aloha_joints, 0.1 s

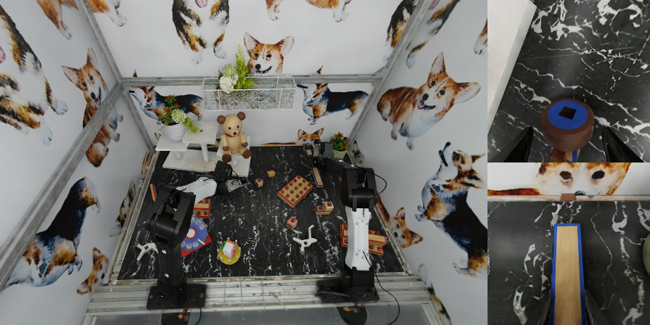R joints -4 141 102 -6 -3 -2, 627 -331 17, 72 1 -70, 2 -100 0, 31. L joints -22 111 70 -22 -1 50, 419 141 44, 44 -15 -89, -86 -35 -36, 67. Camera -130 71 884, 65 -2 -76, -3 -100 0
[-0.376, 1.930, 1.223, -0.382, -0.012, 0.865, 0.74, -0.066, 2.454, 1.786, -0.103, -0.056, -0.043, 0.34]

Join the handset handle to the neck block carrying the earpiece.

[-0.379, 1.957, 1.233, -0.357, -0.013, 0.860, 0.74, -0.064, 2.454, 1.785, -0.112, -0.058, -0.043, 0.00]
